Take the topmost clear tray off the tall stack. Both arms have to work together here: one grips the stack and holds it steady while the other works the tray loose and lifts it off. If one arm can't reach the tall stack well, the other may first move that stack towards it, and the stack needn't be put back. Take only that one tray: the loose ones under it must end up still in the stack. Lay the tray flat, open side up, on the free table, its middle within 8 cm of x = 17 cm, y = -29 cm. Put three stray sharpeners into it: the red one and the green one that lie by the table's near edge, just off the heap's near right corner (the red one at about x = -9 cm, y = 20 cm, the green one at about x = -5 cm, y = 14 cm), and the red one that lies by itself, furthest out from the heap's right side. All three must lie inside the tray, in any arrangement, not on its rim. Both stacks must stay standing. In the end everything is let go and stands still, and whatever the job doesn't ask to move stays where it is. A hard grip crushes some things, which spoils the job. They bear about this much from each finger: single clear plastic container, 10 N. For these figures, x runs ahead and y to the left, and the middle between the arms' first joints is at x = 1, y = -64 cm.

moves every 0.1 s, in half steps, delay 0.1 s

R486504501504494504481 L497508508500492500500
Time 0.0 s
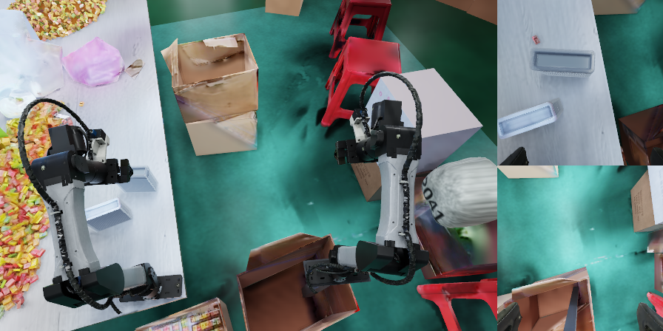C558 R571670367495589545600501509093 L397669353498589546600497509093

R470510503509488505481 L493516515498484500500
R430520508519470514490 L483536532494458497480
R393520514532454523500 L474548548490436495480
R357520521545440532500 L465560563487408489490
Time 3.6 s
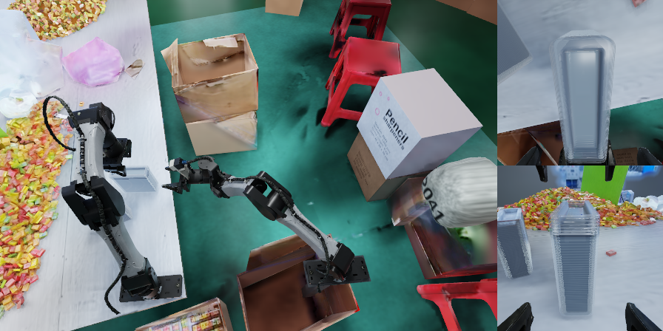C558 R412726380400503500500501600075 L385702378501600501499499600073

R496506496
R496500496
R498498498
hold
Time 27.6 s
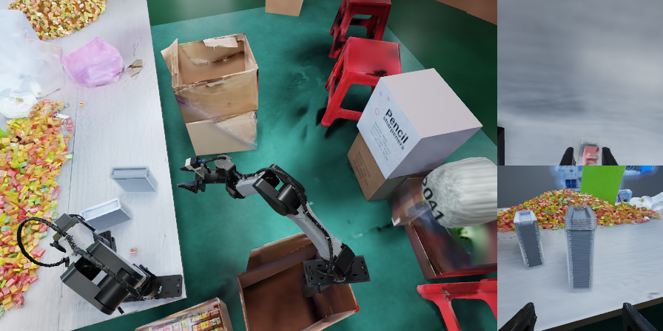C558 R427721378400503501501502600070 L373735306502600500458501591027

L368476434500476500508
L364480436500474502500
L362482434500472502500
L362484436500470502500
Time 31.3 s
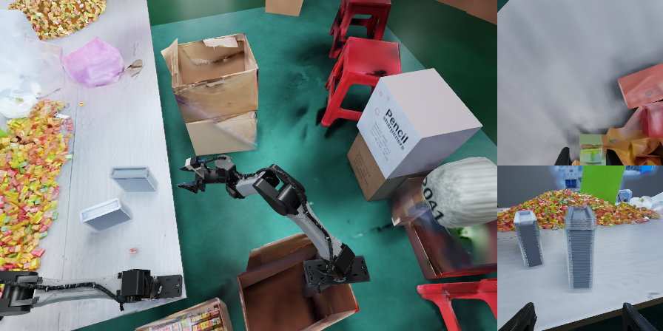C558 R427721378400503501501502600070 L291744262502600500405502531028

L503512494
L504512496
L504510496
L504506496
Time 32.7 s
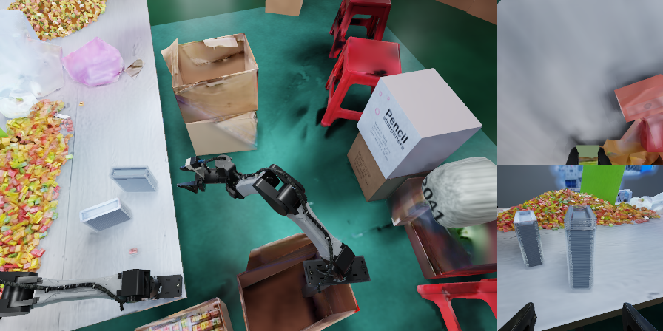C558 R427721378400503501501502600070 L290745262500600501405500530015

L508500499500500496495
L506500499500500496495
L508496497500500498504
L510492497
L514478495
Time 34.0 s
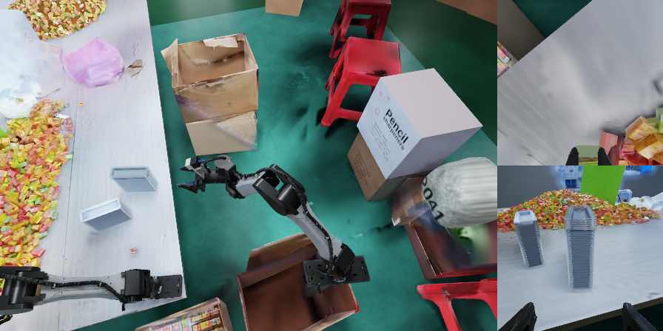C558 R427721378400503501501502600070 L315732265512599502407510534015

L586466591500556524500
L582474589500558524500
L584478587502560524500
L584480585502558524500
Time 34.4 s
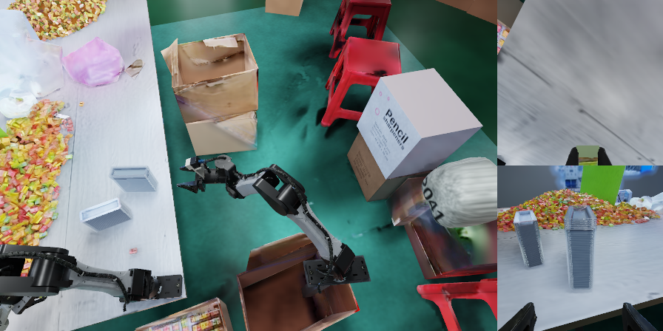C558 R427721378400503501501502600070 L337730279512599500419509558015

L590484584504558522500
L592488586504558522500
L596492588506558520500
L598496590506556518500
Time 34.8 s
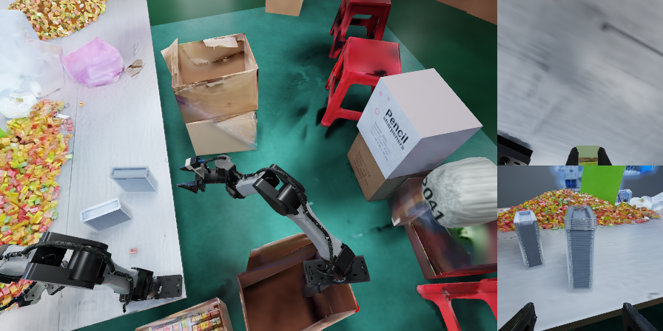C558 R427721378400503501501502600070 L359730292508600498439506579015

L602498589505554516500
L604502589507548513500
L610506589507542509500
L608510583507528507500
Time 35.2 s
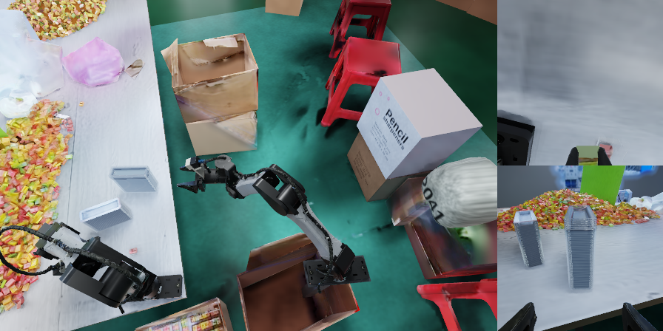C558 R427721378400503501501502600070 L379732305504600497468504595015

L603512579507516505500
L574508562509500505500
L549504550509490505500
L518498539512484505500
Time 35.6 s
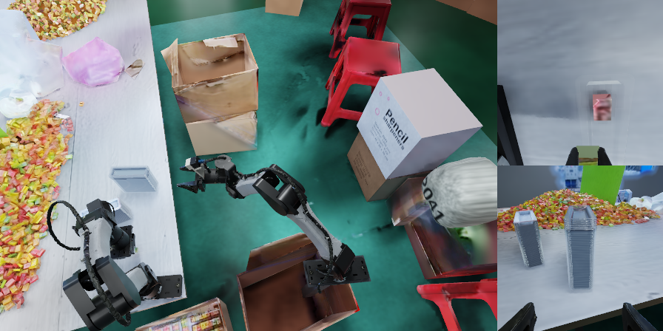C558 R427721378400503501501502600070 L395735313503600494480507598015

L505494532512488505500
L498494526512492505500
L498494524510496503500
L498494522510500503500
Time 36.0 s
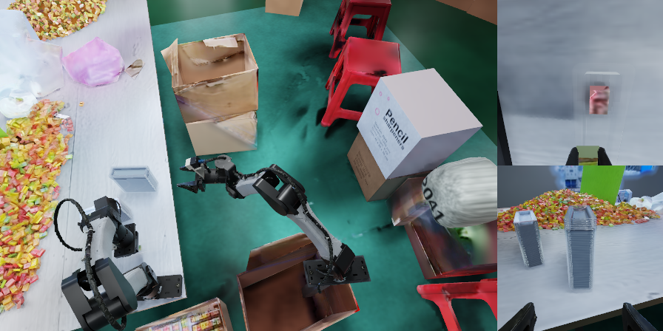C558 R427721378400503501501502600070 L395735314503600495474506596015

L496492522510502503500
L498492520510502503500
L497492516508502501500
L499494512506502501500
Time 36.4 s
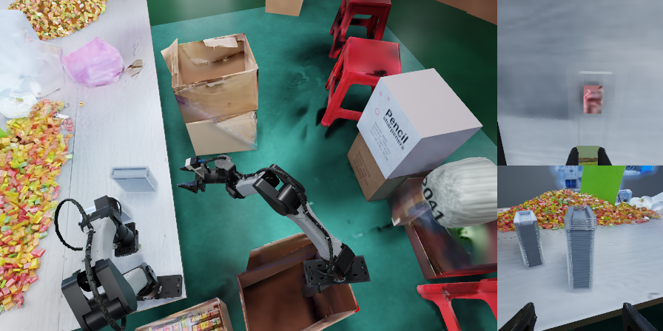C558 R427721378400503501501502600070 L395735315501600498474503597015

L499496508
L499496506
L499496506
L498496504
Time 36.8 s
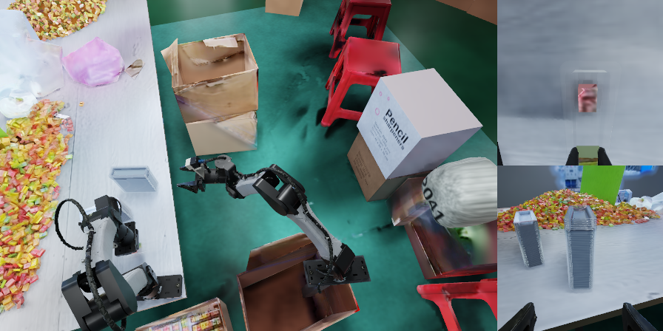C558 R427721378400503501501502600070 L395735316501600499475502597015

L498496504
hold
hold
hold
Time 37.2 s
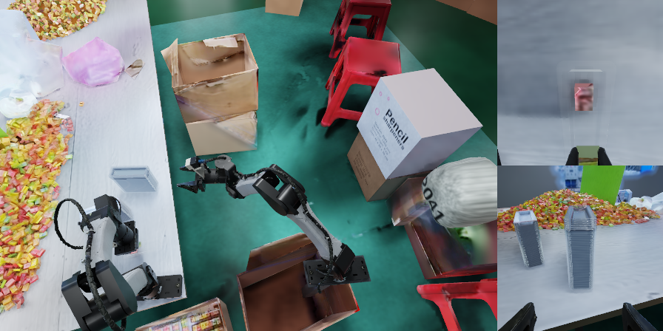C558 R427721378400503501501502600070 L395734317501600499475501597015

hold
L502506498
L502510498
L502522498
L504532496
L507540491
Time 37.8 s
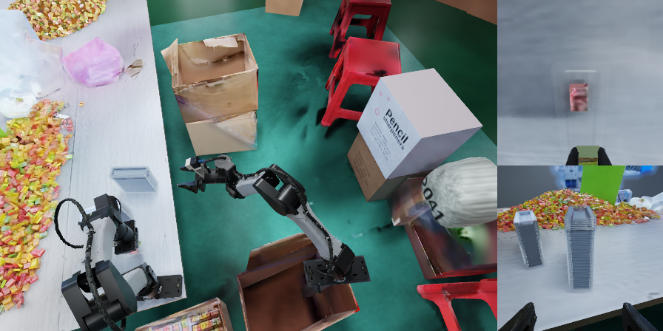C558 R427721378400503501501502600070 L395735318500600501475499597015

L507542489
L505534491
L503526492
L503520492
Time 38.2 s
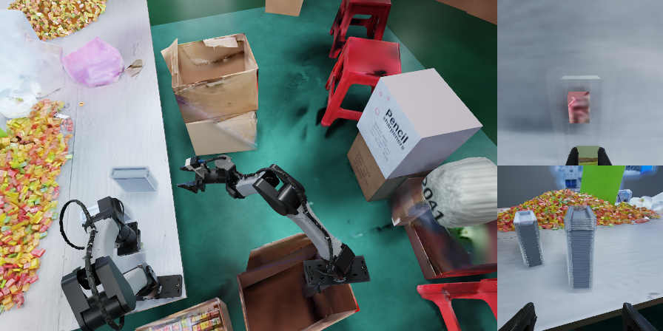C558 R427721378400503501501502600070 L395739318500600501476499597015

L505516490
L507516487496498496514
L507516485494498497507
L509516485494498497500
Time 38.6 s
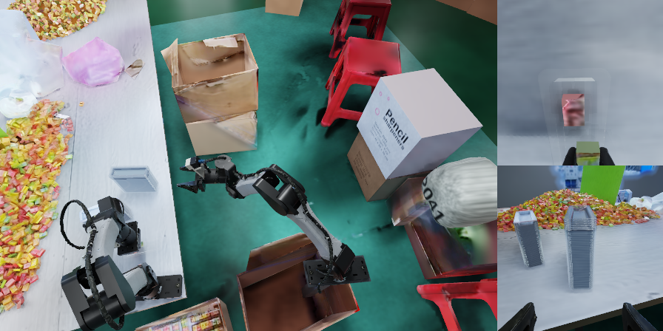C558 R427721378400503501501502600070 L395740318500600502476498597025

L507512487496498496500
L501500492
L495490494
L476470484500500502500
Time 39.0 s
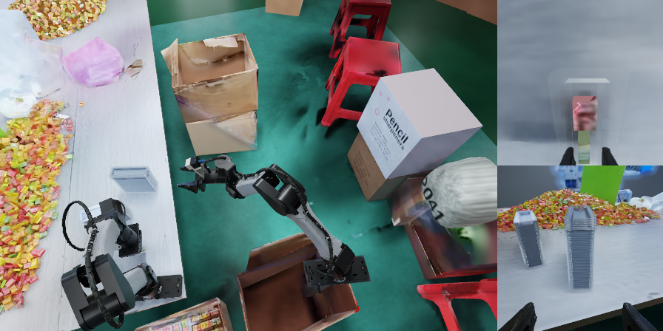C558 R427721378400503501501502600070 L396741317501600500475501597022

L455452474
L420438455499506506500
L394434441497512510500
L377446423493520513514
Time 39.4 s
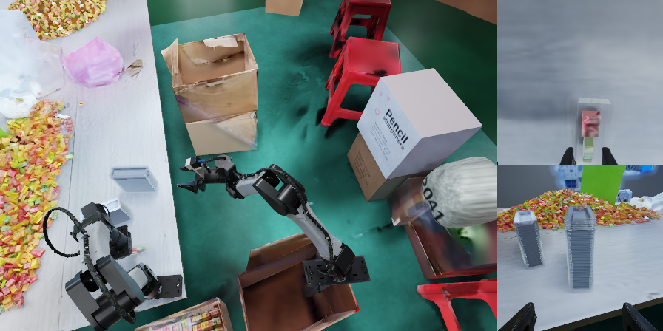C558 R427721378400503501501502600070 L384734311499600502467498594022

L368456415491528513514
L362470414489532515507
L356476416489534517500
L348482417492534521500
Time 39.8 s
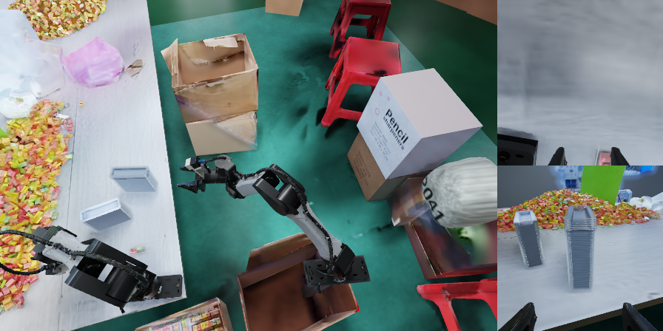C558 R427721378400503501501502600070 L365730297497600499469500595035

L336484420492534525500
L332488419492530527500
L330490417493528529500
L328492415495526529500
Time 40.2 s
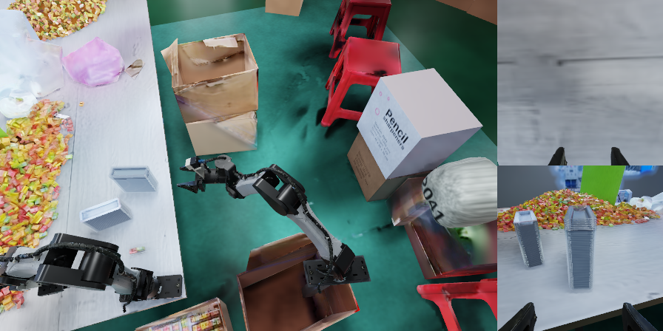C558 R427721378400503501501502600070 L342730284490599498477500597035

L328494415495524529500
L328496417495522529500
L330498419495522529500
L330500419496520526500
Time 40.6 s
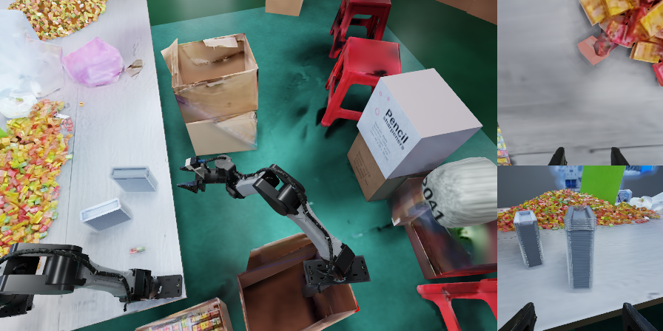C558 R427721378400503501501502600070 L318733270480598497483500599035

L332504417496518524500
L344506422498516520500
L357508426498514518500
L395504445499510512500
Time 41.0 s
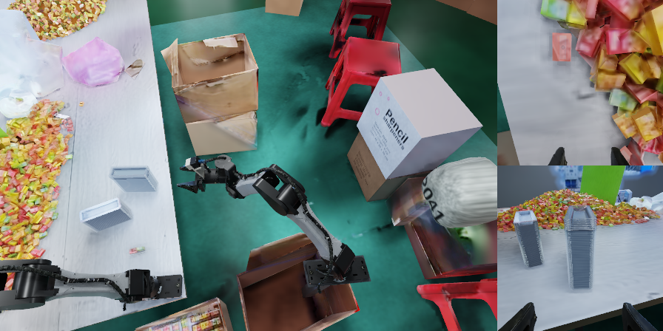C558 R427721378400503501501502600070 L293736258471596497487500599035

L428502462499508506500
L466498481500508502500
L483496491500506502500
L493496493
